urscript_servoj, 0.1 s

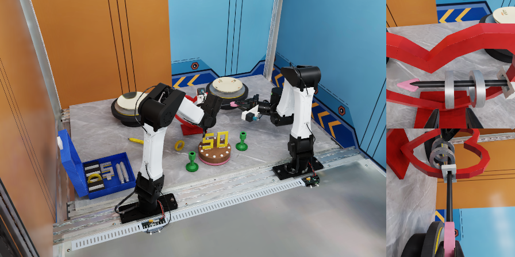R joints -5 105 21 82 -57 -89, 349 -193 118, 61 79 -3, 8 -2 100, 10. L joints -58 102 55 12 -42 -25, 340 -9 118, 89 -14 -43, -16 -99 -1, 29. Camera -760 404 920, 75 -26 -60, -33 -94 0
servoj([-0.0899, 1.8398, 0.3666, 1.4397, -0.9991, -1.5447]) # right
rq_move(229) # right
servoj([-1.0037, 1.7730, 0.9574, 0.2090, -0.7398, -0.4397]) # left
rq_move(175) # left

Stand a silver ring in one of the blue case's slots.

rq_move(255) # right
servoj([-0.9731, 1.8181, 0.9939, 0.2398, -0.7219, -0.4237]) # left
rq_move(178) # left
